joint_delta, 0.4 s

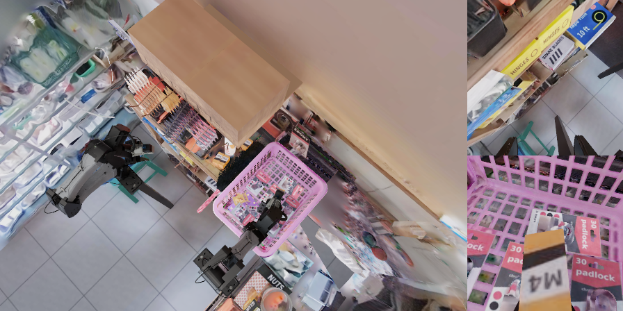R joints -1 90 35 17 -12 -14, 397 -284 74, 78 19 -60, 28 -96 7, 20. L joints 9 27 31 -68 26 46, 133 256 117, 46 -37 -81, -67 -74 -5, 43. Camera 120 -297 1501, 20 19 -96, 70 -71 0

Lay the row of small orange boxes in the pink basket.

R489604536552546589496 L698581522427565711501
